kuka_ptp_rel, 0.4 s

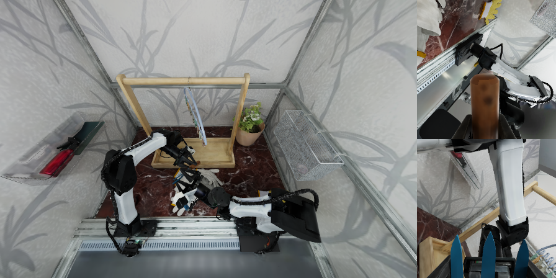R joints 71 82 25 70 12 -59, 166 62 282, 51 83 23, 38 -46 81, 64. L joints -24 115 94 -84 71 -16, 251 16 219, -48 -82 -31, 32 -49 81, 23. Camera -48 -58 798, 63 -1 -77, -1 -100 0

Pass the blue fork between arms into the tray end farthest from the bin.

R: PTP_REL {A1 0.01, A2 -0.15, A3 -0.06, A4 -0.43, A5 0.38, A6 0.15}
R: GRIP(23.3)
L: PTP_REL {A1 -0.22, A2 0.08, A3 0.29, A4 -0.29, A5 -0.46, A6 1.03}
L: GRIP(62.5)
